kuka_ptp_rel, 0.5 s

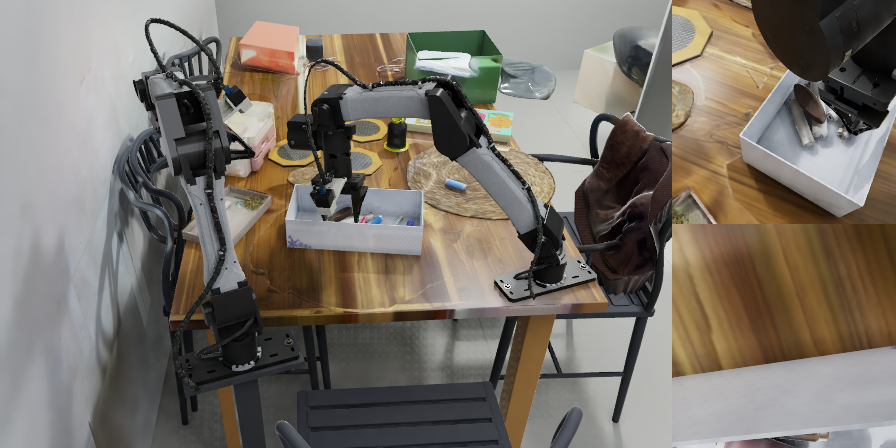R joints 48 136 124 -86 -13 -97, 259 33 70, -26 4 -96, 57 81 -12, 66. L joints 5 111 99 -84 57 91, 359 199 205, 1 -84 -55, -99 -8 10, 20. Camera -790 398 873, 76 -26 -60, -33 -95 -1

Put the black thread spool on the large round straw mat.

R: PTP_REL {A1 0.09, A2 -0.40, A3 -6.98, A4 6.18, A5 0.22, A6 -0.37}
R: GRIP(67.7)
L: GRIP(20.7)
